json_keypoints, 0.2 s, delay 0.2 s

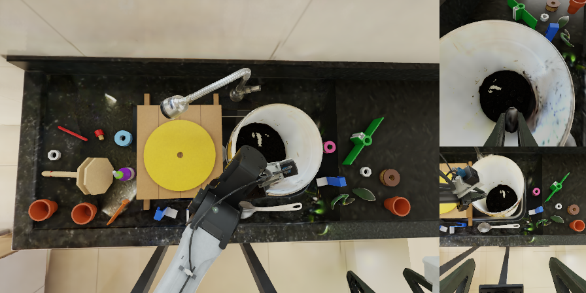R 281 -281 371, 47 -1 -88, 0 -100 2, 92. L 447 -165 148, 23 -68 -70, -95 -30 -2, 16. Camera 459 -10 692, 8 -7 -99, -1 -100 6
{"right": {"points": [223.7, -279.6, 476.4, 280.7, -225.3, 369.9, 280.4, -337.5, 371.6]}, "left": {"points": [419.9, -83.8, 231.7, 430.1, -170.4, 147.3, 464.6, -159.5, 147.9]}}

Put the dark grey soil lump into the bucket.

{"right": {"points": [223.7, -279.6, 476.5, 280.8, -225.3, 370.1, 280.5, -337.5, 371.8]}, "left": {"points": [419.0, -84.6, 214.2, 437.4, -167.1, 128.4, 456.3, -160.6, 128.5]}}
